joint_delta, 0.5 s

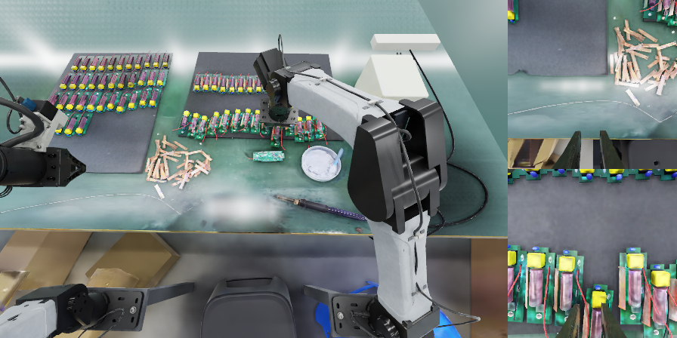R joints 26 135 112 -47 10 27, 495 -97 42, 38 0 -93, -5 -100 -2, 22. L joints 6 67 60 -59 2 6, 265 330 175, 41 0 -91, 0 -100 0, 19. Camera 81 -45 566, 43 2 -90, 2 -100 -1

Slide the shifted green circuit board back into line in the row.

R491501515503516505501 L500500500500500500501
